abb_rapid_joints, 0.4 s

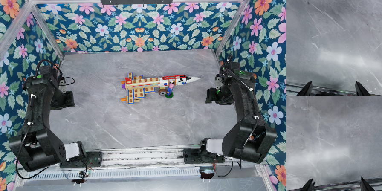R joints -16 73 66 -73 -2 -5, 229 -361 171, 13 -2 -99, -16 -99 0, 64. L joints 15 73 66 -74 2 5, 224 365 172, 14 3 -99, 17 -98 -1, 55. Camera -148 10 877, 51 -2 -86, -3 -100 1
T_ROB_R: MoveAbsJ [-15.8,72.9,65.9,-73.2,-2.1,-5.2], vmax, fine, tool0;
T_ROB_R: g_MoveTo 63.6;
T_ROB_L: MoveAbsJ [15.5,72.7,65.9,-73.6,1.7,5.4], vmax, fine, tool0;
T_ROB_L: g_MoveTo 55.5;

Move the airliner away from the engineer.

T_ROB_R: MoveAbsJ [-15.2,73.5,66.5,-73.4,-2.7,-6.0], vmax, fine, tool0;
T_ROB_R: g_MoveTo 53.2;
T_ROB_L: MoveAbsJ [15.5,72.7,65.9,-73.7,1.7,5.4], vmax, fine, tool0;
T_ROB_L: g_MoveTo 55.8;
